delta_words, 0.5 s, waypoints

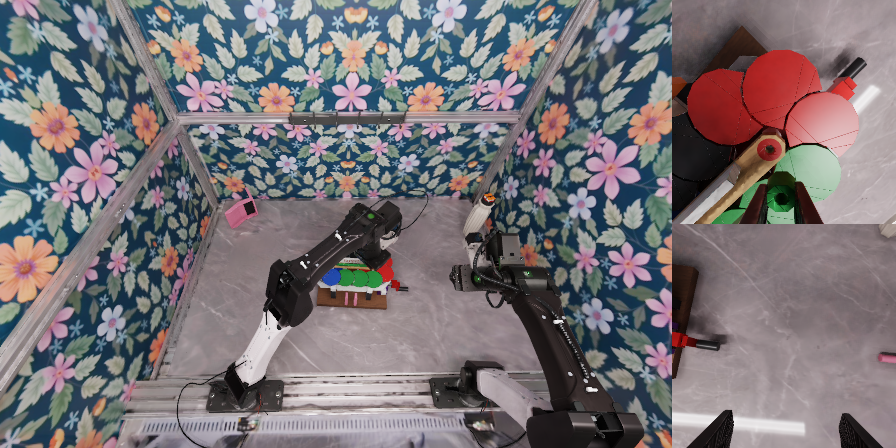R 362 688 376, -4 86 51, 100 1 5, 65. L 113 727 443, 16 98 12, 65 -2 -76, 18. Camera 883, 0 77 64, 100 0 0

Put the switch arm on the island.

R right 0 close 1 L right 4 up 7 away 3 tipaway 2 ccw 1 tipright 1 close 13
